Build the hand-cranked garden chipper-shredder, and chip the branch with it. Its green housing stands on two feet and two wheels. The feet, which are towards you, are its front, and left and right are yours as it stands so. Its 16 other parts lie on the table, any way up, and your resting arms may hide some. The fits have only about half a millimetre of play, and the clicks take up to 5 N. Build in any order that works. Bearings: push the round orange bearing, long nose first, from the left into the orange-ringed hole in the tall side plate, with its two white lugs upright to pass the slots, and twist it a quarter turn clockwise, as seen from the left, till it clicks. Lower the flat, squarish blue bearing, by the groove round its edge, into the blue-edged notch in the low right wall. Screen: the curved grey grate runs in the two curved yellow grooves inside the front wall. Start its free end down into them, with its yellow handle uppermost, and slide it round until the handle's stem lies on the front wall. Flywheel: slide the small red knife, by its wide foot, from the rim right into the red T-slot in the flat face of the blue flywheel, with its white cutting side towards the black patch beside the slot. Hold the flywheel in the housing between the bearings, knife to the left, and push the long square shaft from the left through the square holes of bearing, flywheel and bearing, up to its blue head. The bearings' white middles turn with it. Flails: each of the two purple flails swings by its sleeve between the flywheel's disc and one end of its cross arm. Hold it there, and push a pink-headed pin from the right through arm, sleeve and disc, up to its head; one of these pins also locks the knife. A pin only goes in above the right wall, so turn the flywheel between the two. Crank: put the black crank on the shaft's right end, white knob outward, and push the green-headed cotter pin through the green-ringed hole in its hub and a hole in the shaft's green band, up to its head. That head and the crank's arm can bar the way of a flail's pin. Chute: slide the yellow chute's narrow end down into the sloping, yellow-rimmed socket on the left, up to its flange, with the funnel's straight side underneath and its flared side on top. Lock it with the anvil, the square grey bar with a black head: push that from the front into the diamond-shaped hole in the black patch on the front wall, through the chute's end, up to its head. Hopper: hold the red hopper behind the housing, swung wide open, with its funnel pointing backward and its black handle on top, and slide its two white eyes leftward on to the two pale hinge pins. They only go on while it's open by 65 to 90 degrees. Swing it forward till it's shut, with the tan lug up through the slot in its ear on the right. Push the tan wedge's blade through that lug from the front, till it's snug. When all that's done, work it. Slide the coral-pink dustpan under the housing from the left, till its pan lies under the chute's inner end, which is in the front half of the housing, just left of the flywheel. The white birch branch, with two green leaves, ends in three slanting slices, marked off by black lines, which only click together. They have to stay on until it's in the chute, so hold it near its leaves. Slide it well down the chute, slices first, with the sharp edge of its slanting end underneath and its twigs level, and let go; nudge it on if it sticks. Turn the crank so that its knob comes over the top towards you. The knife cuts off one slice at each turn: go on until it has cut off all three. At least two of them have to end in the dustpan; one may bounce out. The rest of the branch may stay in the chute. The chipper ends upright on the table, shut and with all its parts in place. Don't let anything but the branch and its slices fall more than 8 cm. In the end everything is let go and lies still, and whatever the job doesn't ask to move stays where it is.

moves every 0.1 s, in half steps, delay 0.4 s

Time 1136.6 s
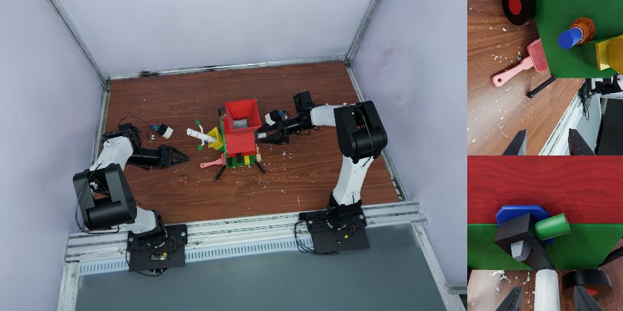C563 R525718382407534488487501599041 L460708353584552516554418482033

L503522490481492488500
L503522488479494488500
L503524488477492488500
L503522488479494488500
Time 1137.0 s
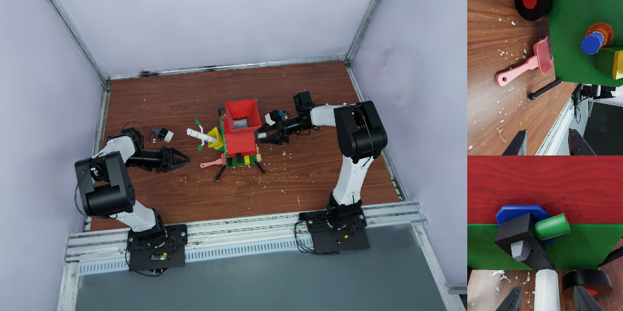C563 R525718382407534488487501599041 L461713354587547515548413493033

L503514486485494493500
L503508486488496495500
L503506484488498495500
L503504484490498495500
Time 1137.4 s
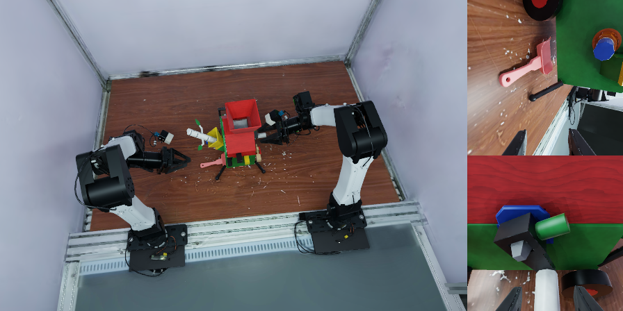C563 R525718382407534488487501599041 L461716355589544514544410500033

L503506484490498497500
L503506484490498497500
L501504488492500497500
L501500494
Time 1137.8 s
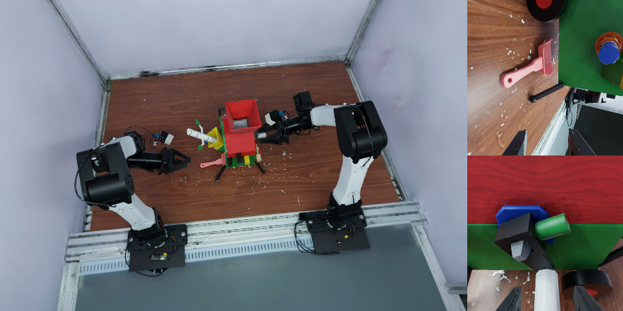C563 R525718382407534488487501599041 L461716355589543514543410502033

L500500496
hold
hold
hold
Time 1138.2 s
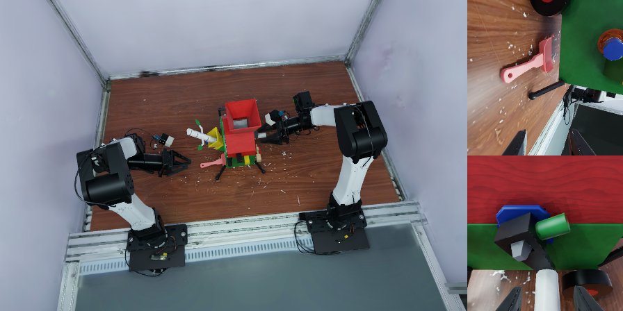C563 R525718382407534488487501599041 L461717353590542513542409506033

hold
hold
hold
R500500500500498500495
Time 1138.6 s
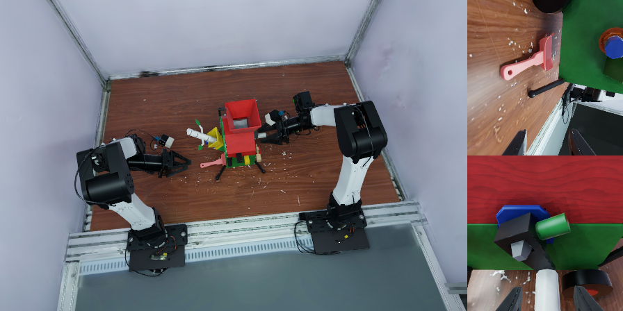C563 R525718382407534488487501599041 L461717353590542513542409507033

R500500500500500500495
R500500500500500502490
R500498502500500502490
R500498502502500502490
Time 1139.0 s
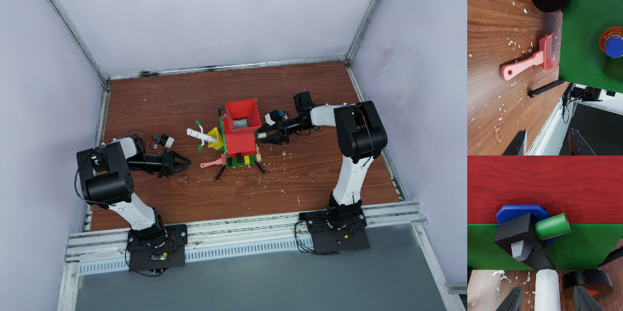C563 R525718381407534488487501599041 L461717353590542513542409506033

R500498502502500502490
R498498502500500502490
R500500502500500502490
R500500500500500500491
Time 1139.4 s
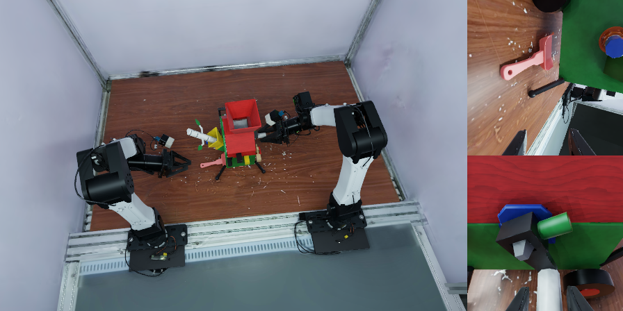C563 R525718381407534488487502599027 L461717353590542513542409506033

R500500500500500500491
R500500500500500500495
R500500500500500500495
R500500500498500500495
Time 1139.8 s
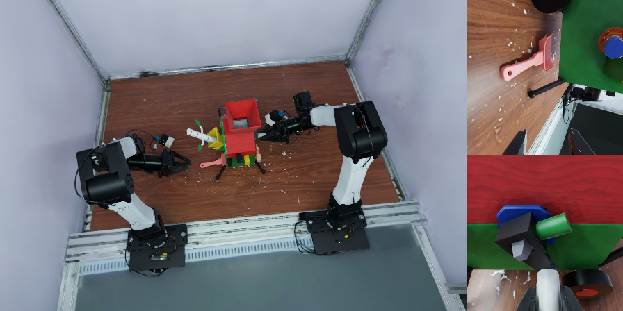C563 R525718381407534488487501599018 L461717353590542513542409506033

R500500500498500500505
hold
hold
R499492510
